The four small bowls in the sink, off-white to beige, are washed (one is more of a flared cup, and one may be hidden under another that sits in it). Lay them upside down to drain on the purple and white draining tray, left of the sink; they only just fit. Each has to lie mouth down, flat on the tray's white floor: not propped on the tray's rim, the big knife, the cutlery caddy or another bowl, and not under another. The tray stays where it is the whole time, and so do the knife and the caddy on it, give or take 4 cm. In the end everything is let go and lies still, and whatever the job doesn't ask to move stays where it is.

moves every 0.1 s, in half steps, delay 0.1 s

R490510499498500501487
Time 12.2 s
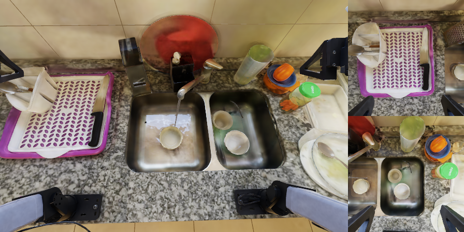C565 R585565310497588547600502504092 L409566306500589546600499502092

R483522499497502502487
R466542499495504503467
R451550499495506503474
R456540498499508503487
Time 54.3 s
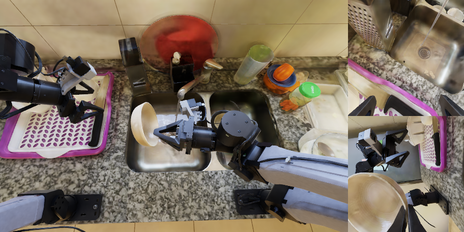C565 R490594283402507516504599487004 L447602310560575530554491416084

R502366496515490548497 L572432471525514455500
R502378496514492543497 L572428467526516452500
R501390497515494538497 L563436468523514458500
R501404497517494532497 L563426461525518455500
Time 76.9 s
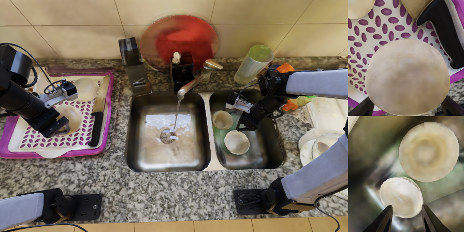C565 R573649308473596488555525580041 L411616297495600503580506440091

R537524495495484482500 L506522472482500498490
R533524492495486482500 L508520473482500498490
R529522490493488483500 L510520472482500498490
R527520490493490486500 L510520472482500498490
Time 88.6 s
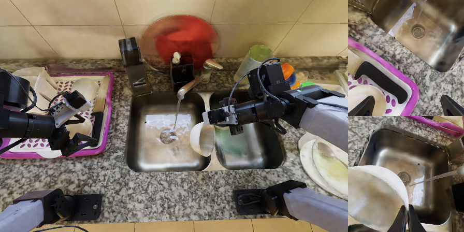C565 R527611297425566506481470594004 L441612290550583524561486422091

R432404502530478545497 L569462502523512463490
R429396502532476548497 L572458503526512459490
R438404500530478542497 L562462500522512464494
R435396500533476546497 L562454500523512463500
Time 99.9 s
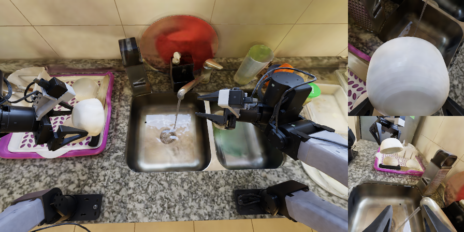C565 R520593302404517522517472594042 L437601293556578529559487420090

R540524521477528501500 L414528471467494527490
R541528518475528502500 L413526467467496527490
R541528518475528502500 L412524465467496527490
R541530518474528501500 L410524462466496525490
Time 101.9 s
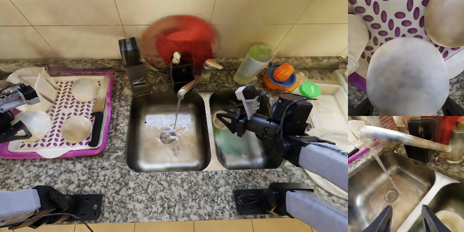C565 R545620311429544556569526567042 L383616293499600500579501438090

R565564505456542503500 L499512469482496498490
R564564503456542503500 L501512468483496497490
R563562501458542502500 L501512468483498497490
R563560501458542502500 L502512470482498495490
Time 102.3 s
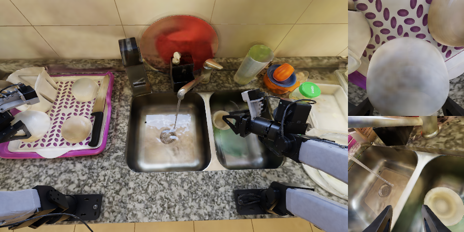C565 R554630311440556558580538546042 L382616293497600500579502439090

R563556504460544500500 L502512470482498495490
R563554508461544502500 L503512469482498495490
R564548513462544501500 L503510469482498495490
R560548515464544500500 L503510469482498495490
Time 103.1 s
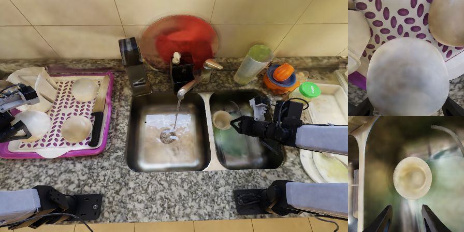C565 R568647311460577550588547497042 L382617293497600498579501439090

R531532511477530501500 L504504473488498496490
R525530509477528501500 L503500479491498497490
R521524510481526501500 L505500482492498496490
R517520511483522499500 L504500485493498497490
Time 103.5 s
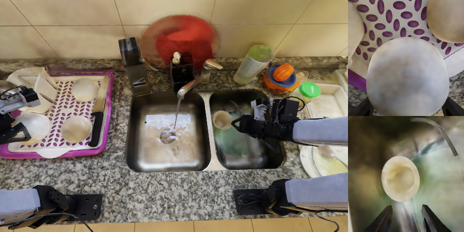C565 R571652311466582545587546482042 L382617291498600495579499439090

R516518509484520501500 L504500485493500497490
R511516509486516500500 L506500487493500497490
R509516506486516500500 L506500487495498496490
R506518506486516500500 L506500487495498496490
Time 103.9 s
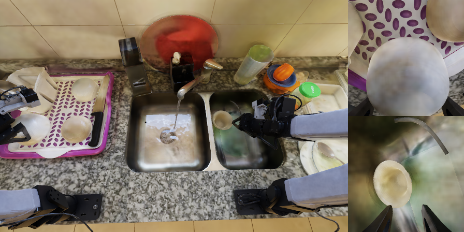C565 R573655313469585542585545471042 L382617291498600494580499439090

R507514503488512501500 L506500487495498496490
R506508501491510501500 L506500487495498496490
R506502501494506499500 L506500487495498496490
R506502501496504501500 L505500489495500496490
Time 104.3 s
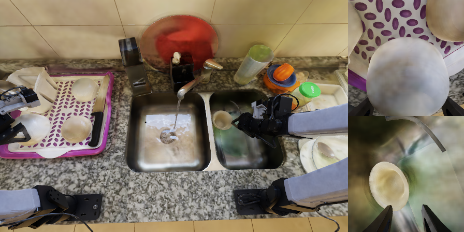C565 R573657313471587540583544466042 L382617291498600494580498440090

R504500502 L504500492
R504500502 L502500496
R504500502
R504500502
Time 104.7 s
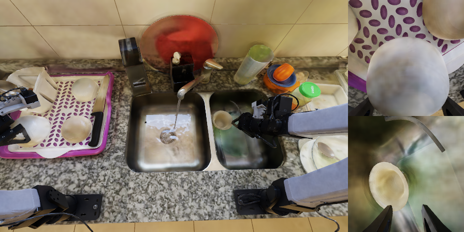C565 R573657313471587540583544466042 L382617289499600492580496440090

R504502502
R504500502
R504500502
R504500502
R504500502
R504500502
hold
R503502498
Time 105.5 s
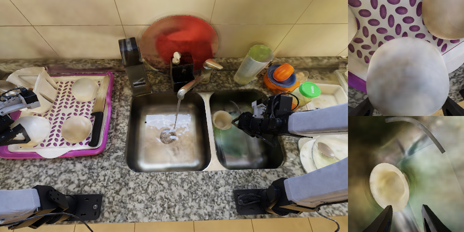C565 R573657314471587540583544465042 L382617289499600492580496440090

R502504496
R503502498
hold
hold
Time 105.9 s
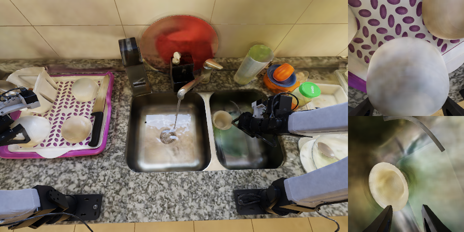C565 R573657313471587539583544465042 L382617289499600492580496440090

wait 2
R500508507501502497500 L496508505
R498514511502500496500 L489514509
R494524521 L484526516503498501490
R493524529508500494500 L480532520
R493516536511500495500 L481528525508500502490
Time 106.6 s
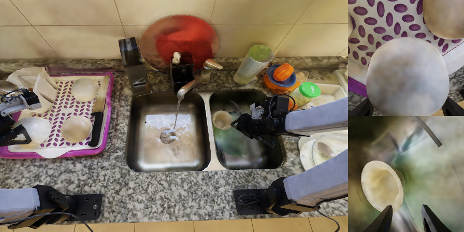C565 R573661312472589536583542462042 L381620289501599490580493441090

R494510535512500497500 L484530523508500502490
R496504534512500497500 L489528519508500502490
R496504529512500497500 L492528517507500503490
R495504525511500498500 L496530515
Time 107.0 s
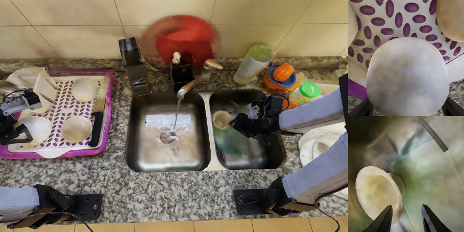C565 R572664315473589536583541462042 L379623291500600491580495441090

R496504522509500499500 L499528510
R496504522509500499500 L500530507
R494502523509498499500 L502530506
R494502521509498499500 L502528506
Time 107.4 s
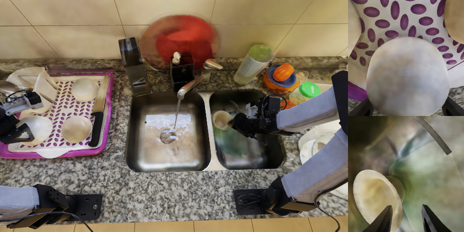C565 R572666316473589537583541462042 L378625293499600492580496441090

R495498518509498499500 L503524505
R496496515509500499500 L502518503
R497496514509500499500 L502516503
R496496512506498498500 L504516502
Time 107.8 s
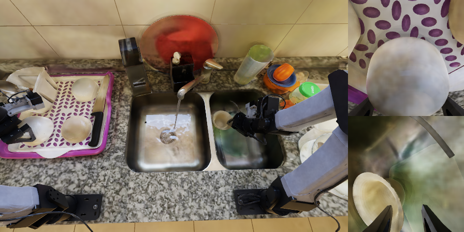C565 R571666317473588538583541463042 L378626293499600492580496441090

R497496509506498498500 L504516502
R497498509 L506516501
R497498509 L506516501
R497496509 L506516501
R497496509 L506516501
R495496511506498498500 L506516501
R497496509506498498500 L504512502
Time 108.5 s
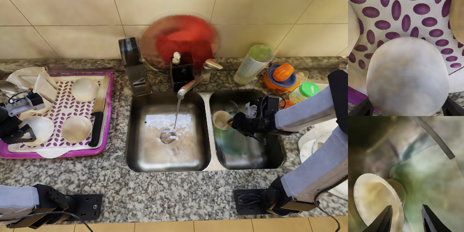C565 R571666317473588538583542463042 L378627293499600492580496441090

R497496509 L502506503
R497496509 L502504506
R497496509 L502504503
R497496509 L502504503
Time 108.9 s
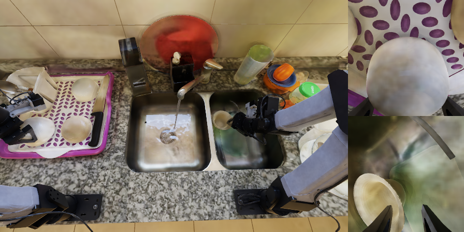C565 R571666317473588538583542463042 L378628293499600492580496441090

R496496508 L502504503
R497498507 L502504503
L502504503
L504504502
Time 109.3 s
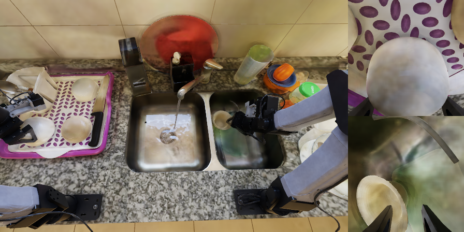C565 R571666318473588540584542464042 L378628293499600492580496441090

L504504502
L504502502
L504502502
L504502502
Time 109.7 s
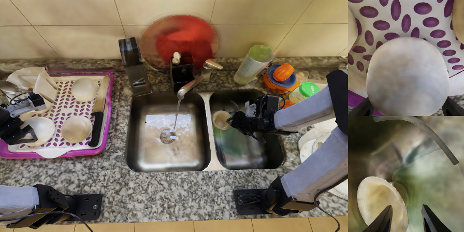C565 R571666319473587540584542465042 L378628293499600493580496441090

L504502502
L504502502
R499500496498500501460
R499500496498500501460
R499500496498500501482
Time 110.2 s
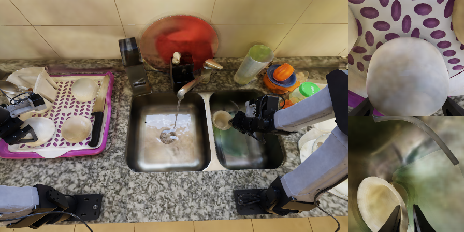C565 R571665319472587541583543465014 L378628293499600493580496441090

R508500490495502496492
R508502487495502496492
R508502487495502496492
R508502487495502496492
R508502487495502496492
R508502487495502496492
R508502487495502496492
R508502487495502496492
R508502487495502496492
R508502487495502496492
R508502487495502496492
R508496487495502496492 L500508500
R508488487495502496492 L500516500
R508468487 L500514500
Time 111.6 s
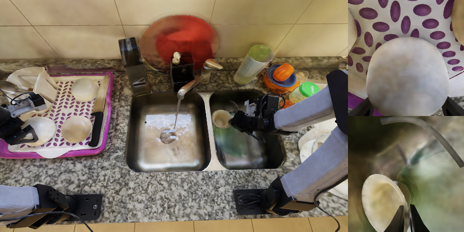C565 R570665320471586542583545466009 L378629293500600493580496441089

R511450488498500497492 L499506503
R515432483502494499495 L498506501500500500514
R514424478506488506500 L498506501
R509432484509488506500 L500506500
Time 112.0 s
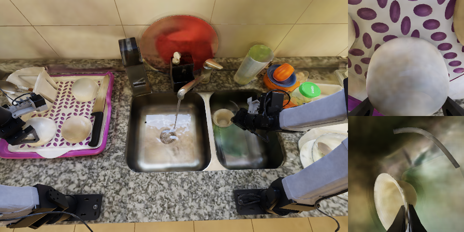C565 R571658320472585544583544467005 L378630293500600493580496441090

R502426484517480511500 L499502498
R491420479522472514496 L495500496
R489428481522474514496 L495500496
R483418485529468512496 L494488494
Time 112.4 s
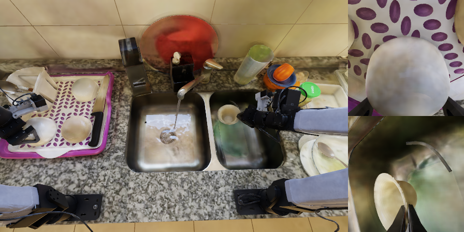C565 R574647320468581549584549475005 L378630293500600493580496441091

R473416482534462511496 L490476492
R466412477538458511496 L493450490503502498500
R461408478543456507496 L498422489505506497500
R456420477542456506496 L519402489510512493500
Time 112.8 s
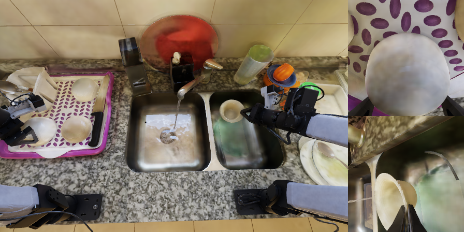C565 R572636319459572556585553495005 L377629292501600493581495441091

R455432475540458502496 L542394487515518490500
R460444476533466502496 L551406483513518487500
R463450477532468501496 L568422483510522486500
R462450479532468501496 L580434487509524484500
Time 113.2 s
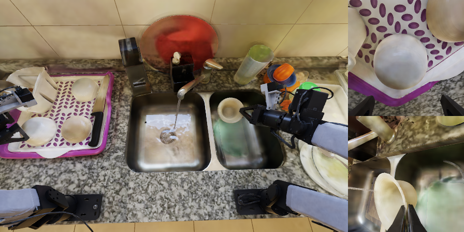C565 R567629317450563560584551516005 L381617292504600499577496436091

R460452479533466500496 L593438489509526482500
R466460482527472501496 L574450489507520486500
R462460482529472500496 L576458488507520486500
R459458482531470499496 L584464490504520485500
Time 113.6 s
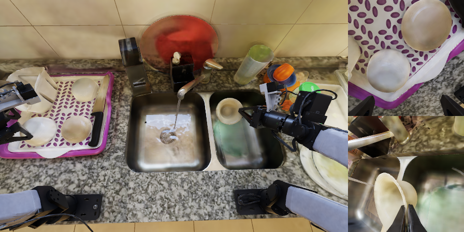C565 R564625315445558561583548529005 L391610292511599503570495429091

R456454481535468498496 L599462490506524484500
R465456487532472498496 L581468485504518485500
R463456488533472500496 L579470481504516485500
R461456488537470497496 L584470482503516483500
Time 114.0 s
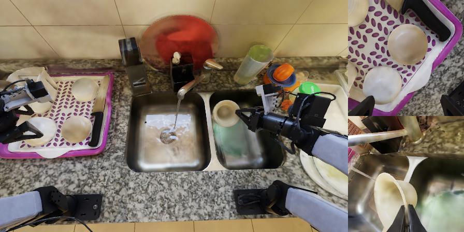C565 R560623313441554560580543541005 L403606293517598505561494421091

R456454484538468496496 L600466484505520482500
R465456487535472498496 L578470484504514485500
R466456489537472497496 L577466482505512482500
R464458486537470497496 L580464483505514482500
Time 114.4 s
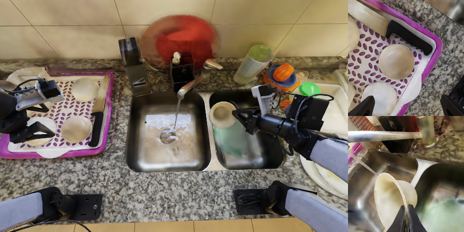C565 R556621312436550559577537552005 L415603293523597506551493414091

R457456483540468495496 L596460482506520479500
R464458486535472498496 L574464482506514484500
R465458487537472497496 L572460481506512484500
R464458486537472497496 L575454483508514483500
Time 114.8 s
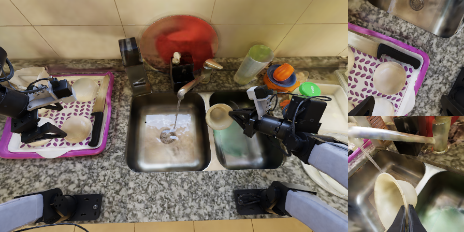C565 R552619310432546557572529563005 L426600292531595506541492409091

R459456482541468497496 L590446484510520479500
R466458484535472498496 L569450488509514482500
R467460483537472497496 L567446489511512483500
R465460483538472499496 L574442489511514481500
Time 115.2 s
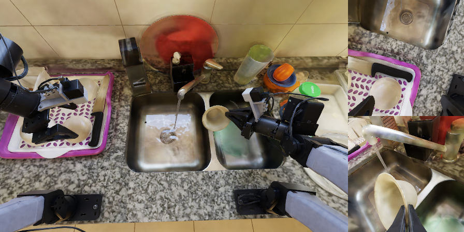C565 R548617308428543555566520572005 L438597291538592505531492405091

R460458479542468498496 L588436487513520479500
R467460483536472500496 L567442489511514483500
R467458483538472499496 L567446489511514481500
R466456482539472498496 L574448489510516479500
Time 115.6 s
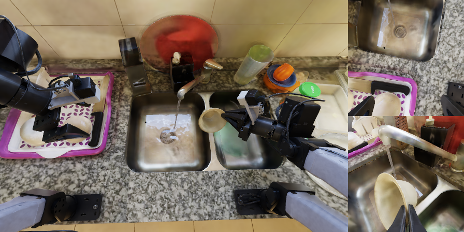C565 R544616307424539551559511580005 L449592290544590503521493402091

R460456479542468498496 L589444489512522478500
R469460482536474500496 L567448496513516479500
R467460479539470501496 L570456501514516478500
R460458476545466499496 L579468503513520477500
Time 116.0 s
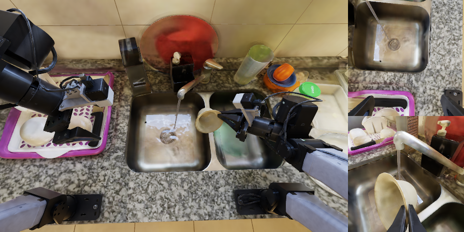C565 R540613305420535548552500586005 L459588287551586499509493401091

R463460477540468500496 L574470503512520478500
R459458474545466499496 L560476508510516479500
R458458473548464500496 L547480512511512481500
R450454468553460501496 L537480509512510485500
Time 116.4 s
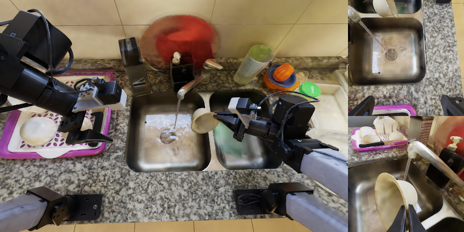C565 R535611303415531543541487590005 L468587286556583495500494400091

R450454468556458501496 L526480507508506487500
R450454468556458501496 L518484505506504491500
R451454470558458500496 L513484506506502491500
R450448471559458502496 L513486506506502491500
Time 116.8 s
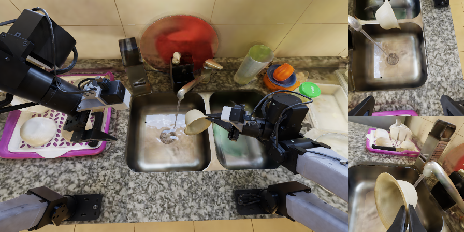C565 R528607300409525533524468592005 L470587287558581495497496400091

R450444476563460504496 L512484504504502492500
R451436480564460506496 L512486504504502492500
R450432483565462507496 L511486502506502494500
R449430481566462509496 L511486502506502494500
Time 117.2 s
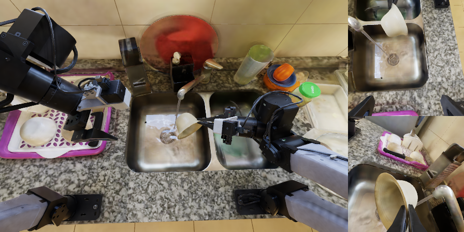C565 R520604296405521521508449586005 L470587287558581496497497400091

R448432479566462509496 L511486502506502494500
R448436479564462510496 L511486502506502494500
R449436481565464512496 L511486502506502494500
R449438481564464513496 L509486503504502495500
